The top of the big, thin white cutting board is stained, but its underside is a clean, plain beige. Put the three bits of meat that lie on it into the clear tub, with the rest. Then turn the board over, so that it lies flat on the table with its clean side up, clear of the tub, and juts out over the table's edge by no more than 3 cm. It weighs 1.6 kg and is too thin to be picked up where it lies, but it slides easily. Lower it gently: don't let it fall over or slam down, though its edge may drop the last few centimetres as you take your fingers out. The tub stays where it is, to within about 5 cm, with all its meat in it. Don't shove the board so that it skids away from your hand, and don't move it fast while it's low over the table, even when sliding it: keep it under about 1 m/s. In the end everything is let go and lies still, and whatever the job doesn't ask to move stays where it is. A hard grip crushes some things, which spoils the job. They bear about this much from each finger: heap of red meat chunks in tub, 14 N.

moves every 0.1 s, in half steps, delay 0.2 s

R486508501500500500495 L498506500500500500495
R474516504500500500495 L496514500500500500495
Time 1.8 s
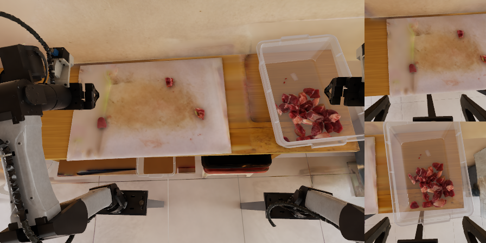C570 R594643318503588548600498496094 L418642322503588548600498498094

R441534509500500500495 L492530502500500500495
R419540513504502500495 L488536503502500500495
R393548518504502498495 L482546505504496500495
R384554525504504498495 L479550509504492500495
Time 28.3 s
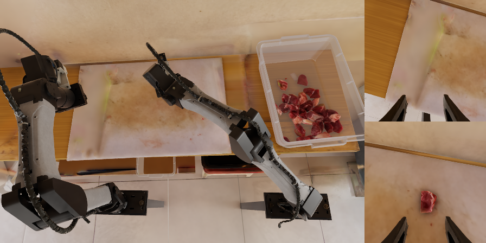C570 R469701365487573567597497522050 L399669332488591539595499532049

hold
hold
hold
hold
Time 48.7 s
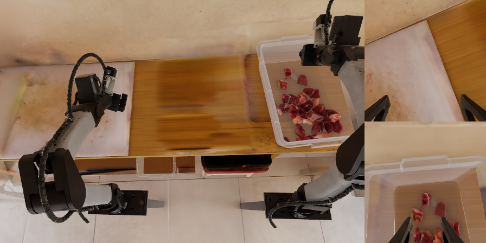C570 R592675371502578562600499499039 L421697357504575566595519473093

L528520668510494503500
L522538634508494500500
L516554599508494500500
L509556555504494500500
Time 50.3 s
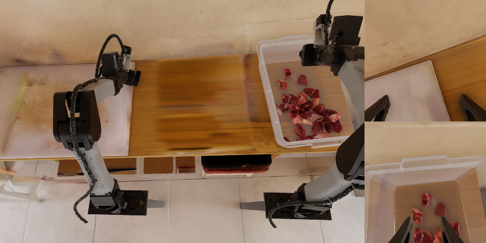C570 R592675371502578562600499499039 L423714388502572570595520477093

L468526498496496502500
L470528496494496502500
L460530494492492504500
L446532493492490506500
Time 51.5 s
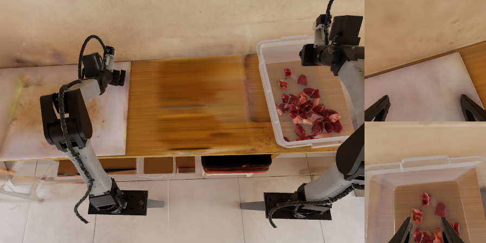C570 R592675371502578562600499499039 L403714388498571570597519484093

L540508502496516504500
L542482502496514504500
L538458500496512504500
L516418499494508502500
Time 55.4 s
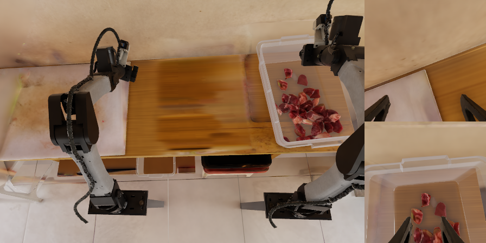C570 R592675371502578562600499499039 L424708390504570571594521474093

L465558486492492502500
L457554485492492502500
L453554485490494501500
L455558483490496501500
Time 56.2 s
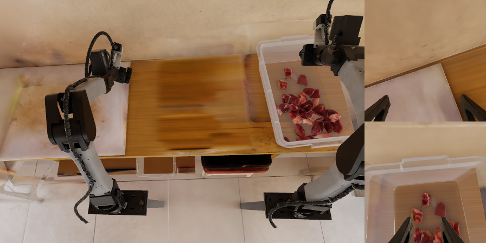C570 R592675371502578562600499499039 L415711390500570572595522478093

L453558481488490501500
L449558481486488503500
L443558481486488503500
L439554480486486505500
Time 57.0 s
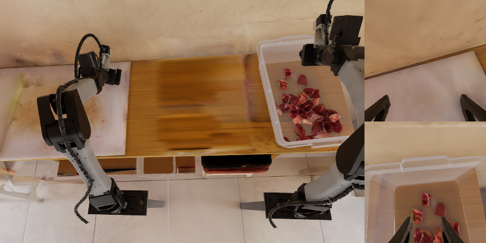C570 R592675371502578562600499499039 L401712389494571570596523485093

L431548484490500499500
L431548486488500499500
L494538492490512495500
L560530498493524490500
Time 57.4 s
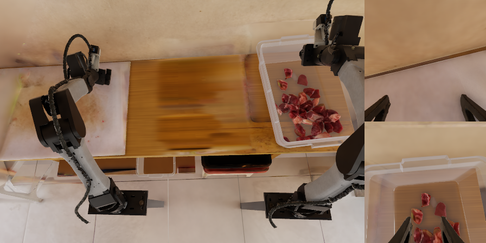C570 R592675371502578562600499499039 L389711389491570571596525488093

L576506497493524490500
L568480494492518492500
L533480490492508494500
L508476492
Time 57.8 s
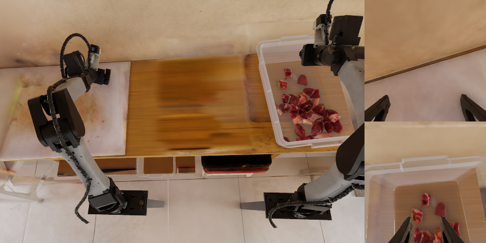C570 R592675371502578562600499499039 L397712389500572570595522478093

L496488496
L496506492
L497512490
L494510492
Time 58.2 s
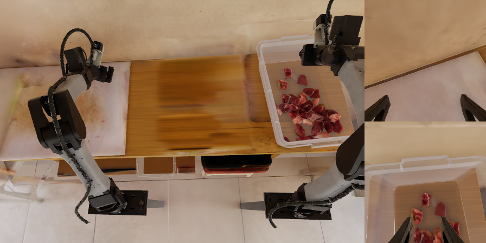C570 R592675371502578562600499499039 L398707389502572570595521476093

L494508494
L494508496
L496506496
L500506498
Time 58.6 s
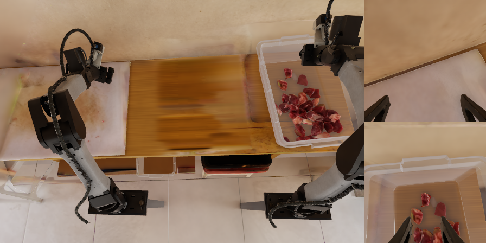C570 R592675371502578562600499499039 L398708389502572569595520476093

L500506498
L500506498
L500504498
L500506498
L500504498
L502504498
L502504498
L502504498
L500504498
L514504499
L526504500
L550504501
L566498504
L584490509
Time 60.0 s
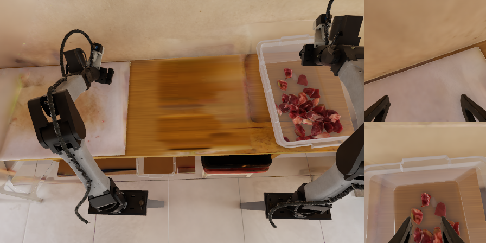C570 R592675371502578562600499499039 L399710388502574568595519476093

L585480513506498504500
L575480516510494505500
L567484516510492505500
L535502514510492505500
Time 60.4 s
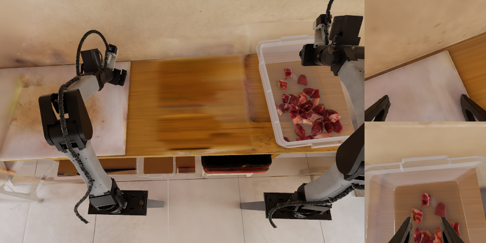C570 R592675371502578562600499499039 L415712388505575566594518472093

L509516513508492502500
L489520511508492502500
L481524509506492504500
L484524507502492504500
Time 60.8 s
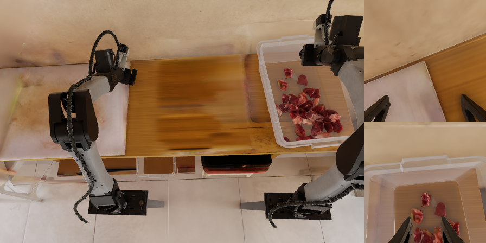C570 R592675371502578562600499499039 L422712389505573568594519473093

L488526505500494504500
L490524503500494502500
L490522503
L490522501
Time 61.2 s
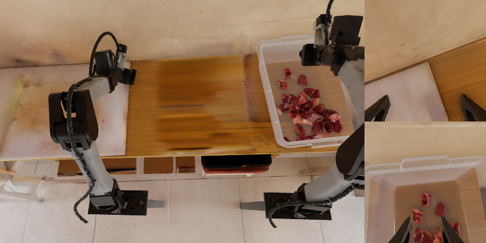C570 R592675371502578562600499499039 L421713389504572569594520474093

L490522501498494502500
L492520500
L494514500
L496506500
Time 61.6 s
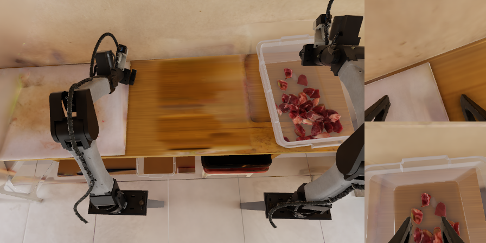C570 R592675371502578562600499499039 L420715390503572569595520475093

L498506498
L498506496
L500506496
L500506496
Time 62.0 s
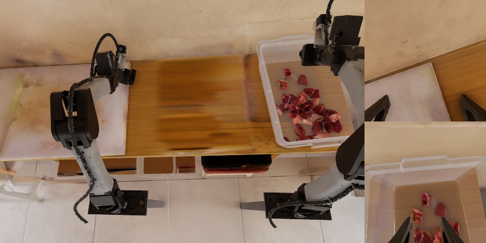C570 R592675371502578562600499499039 L420714390502572570595520477093

L500506496
L500506496
L500506496
L500506496
L500506496
L494512498
L490516499
L478520499
L466524496496498502500
L458526492494496504500
L457526487492496504500
L457528485490496505500
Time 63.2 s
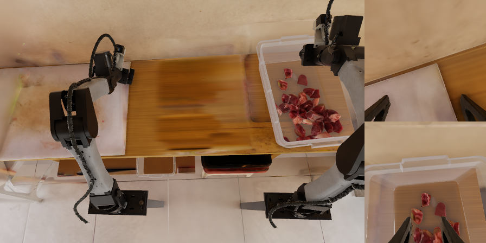C570 R592675371502578562600499499039 L416714391501570572596520479093

L459530484488494505500
L447530483487492509500
L437530480485488511500
L425530480485484511500
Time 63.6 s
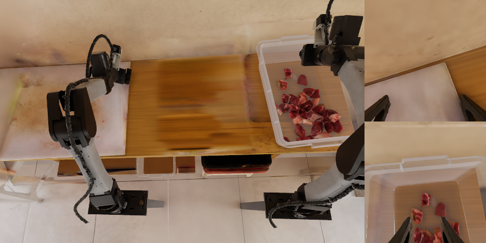C570 R592675371502578562600499499039 L414715391502569572596519479093

L413530477485482513500
L403530474485482515500
L399530472485482515500
L395528474485484515500
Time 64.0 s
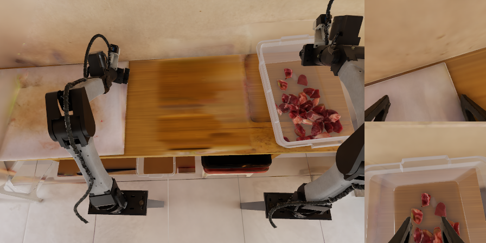C570 R592675371502578562600499499039 L411715392502569572596518480093

L393528474485486515500
L395528476485488515500
L397526474485488513500
L411526475485490513500
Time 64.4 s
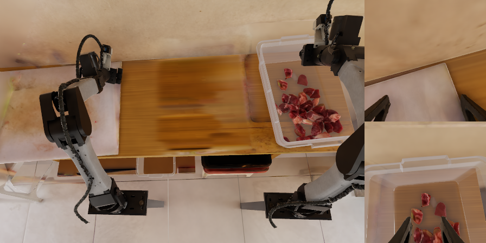C570 R592675371502578562600499499039 L402715392499569572597519483093

L423526473485490513500
L467522478487500509500
L507516482488508505500
L537508484490514503500
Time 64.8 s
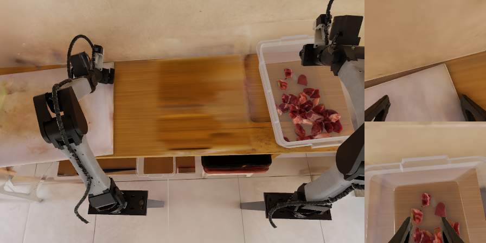C570 R592675371502578562600499499039 L396714391497569572597520485093

L563502486490518501500
L557502485490516501500
L551504483490514499500
L535504482490510499500
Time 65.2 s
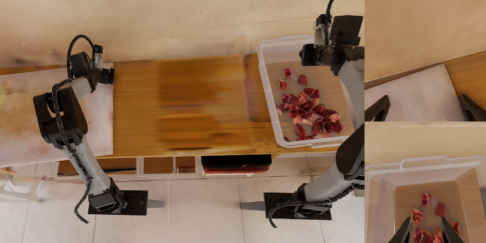C570 R592675371502578562600499499039 L398714392498569572596521482093

L523504479492508500500
L521504479492508500500
L521504479490508499500
L519504483492506500500
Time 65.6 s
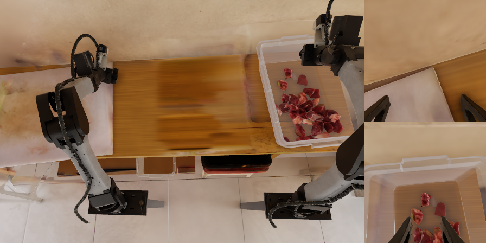C570 R592675371502578562600499499039 L400714392499570572596521480093

L515504489494506500500
L508502492
L504502496
L504502498
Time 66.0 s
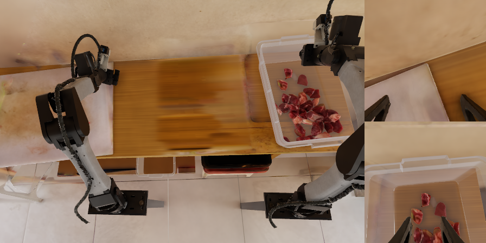C570 R592675371502578562600499499039 L402714390500572570595521478093

L502502498
hold
L500478502500500498495
L498456504500498498495
L464414506503488490495
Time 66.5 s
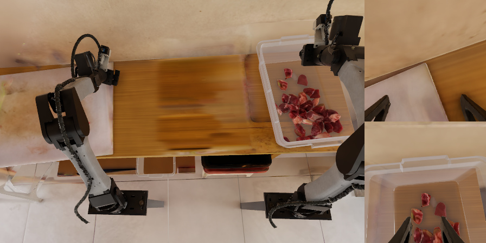C570 R592675371502578562600499499039 L402715390501572569595521477091

L431372514509478483495
L381354521522462473495
L334342524534448464495
L313364515541440458495
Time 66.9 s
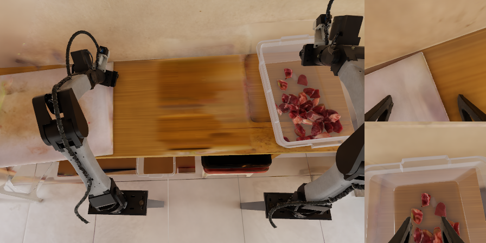C570 R592675371502578562600499499039 L398711386503579562597512480084

L313392507543440454495
L324414498543444454495
L328424496545446457495
L326434488547448459495
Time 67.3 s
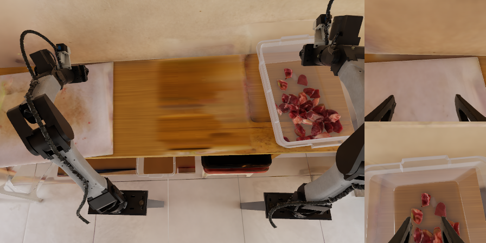C570 R592675371502578562600499499039 L368702380497573568599492513077

L325446480546450461495
L324446468548450463495
L324440462550452467495
L327434450552454471495
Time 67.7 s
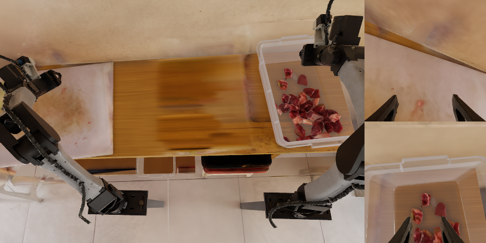C570 R592675371502578562600499499039 L343702370492568573586467539070

L329430444552456475495
L334432430551458477495
L338432420549458479495
L347434409549460481495
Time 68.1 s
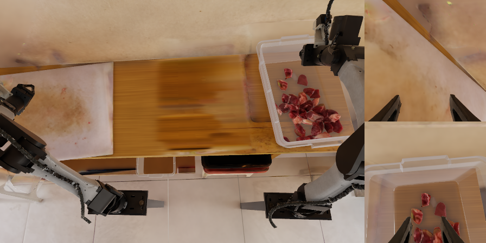C570 R592675371502578562600499499039 L320702354484560579564445554063

L352436401549462483495
L358436391549464485495
L365438382549466487495
L375438372547468487495
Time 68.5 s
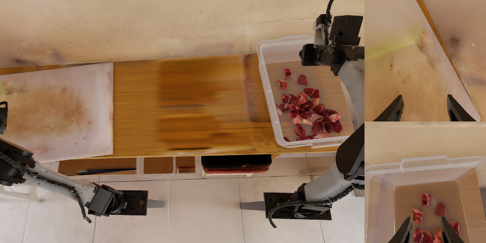C570 R592675371502578562600499499039 L300702335475551582539428557057

L382438367547468489495
L390440361547470493495
L398444358547470493495
L407452350546472495495
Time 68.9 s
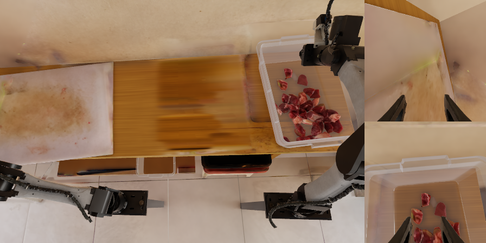C570 R592675371502578562600499499039 L285702310465542583514414550050

L413456347548472497495
L422470355550476501495
L432482364552480503495
L449496411550488509495
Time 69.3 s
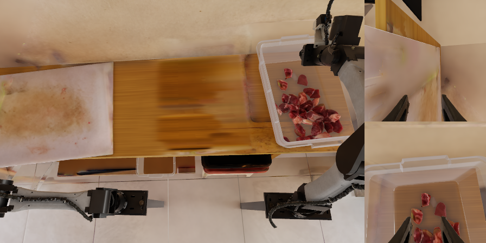C570 R592675371502578562600499499039 L275705285453532583494406532043

L465502454547496517495
L483512487541502522495
L496518506536508528495
L496504504524506531495
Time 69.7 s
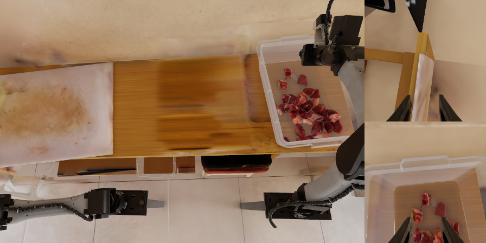C570 R592675371502578562600499499039 L272718272447517583483402509036

L494486502516506533495
L488452497508504535500
L482432497504504536500
L482434495500502534500
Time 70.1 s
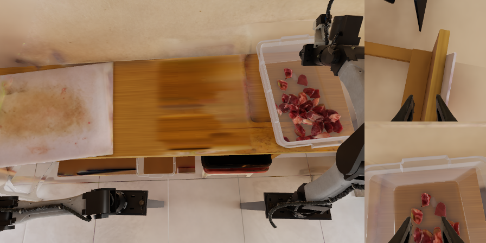C570 R592675371502578562600499499039 L274729273448509585482402499030

L486444495500502530500
L488450495500502526500
L488450495500502526500
L488456495501502524500
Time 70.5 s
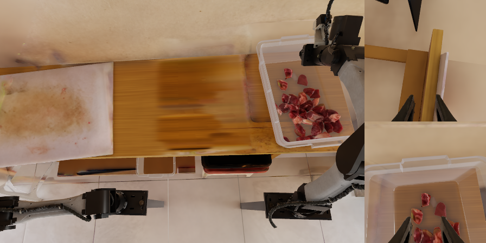C570 R592675371502578562600499499039 L273726273448506585486401498030

L494470496499500520500
L498484498499500514500
L502498500500500508500
hold
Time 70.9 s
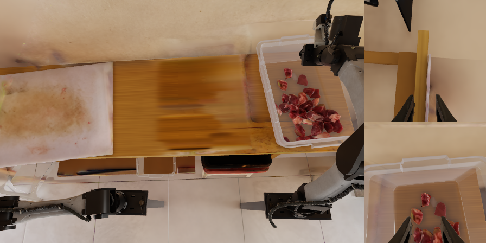C570 R592675371502578562600499499039 L271720273449501586495400498030

hold
hold
L498496500
hold
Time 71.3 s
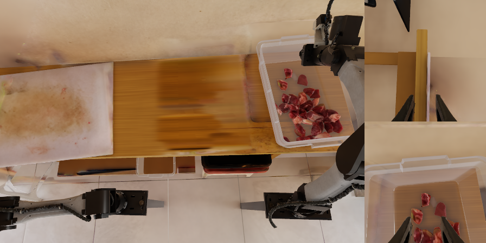C570 R592675371502578562600499499039 L271721274449500586496400498030

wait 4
L497494510
L495492522
L492490538
L489490553
L486490563
L484490561
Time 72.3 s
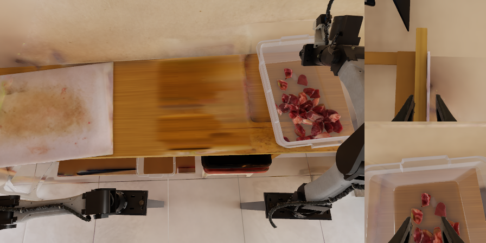C570 R592675371502578562600499499039 L271721277450500587496400498030

L483494547
L484498535500494498500
L485500519500494496500
L489506511498494496500
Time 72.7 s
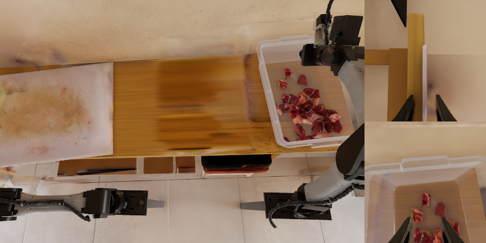C570 R592675371502578562600499499039 L270719288451500587498400499030

L492508504498494496500
L494508502498494496500
L496506502
L496506502
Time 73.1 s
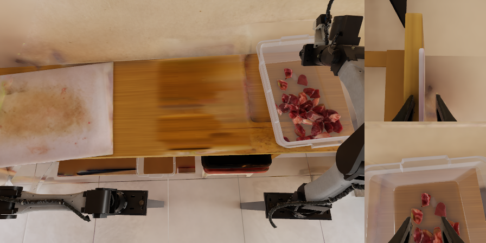C570 R592675371502578562600499499039 L269719288450500587497400499030

L498506502
L498506502
L498504502
hold
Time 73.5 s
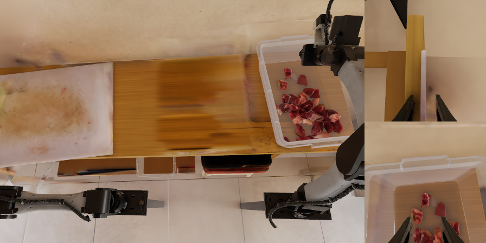C570 R592675371502578562600499499039 L269719289449501586497400499030

hold
hold
hold
hold
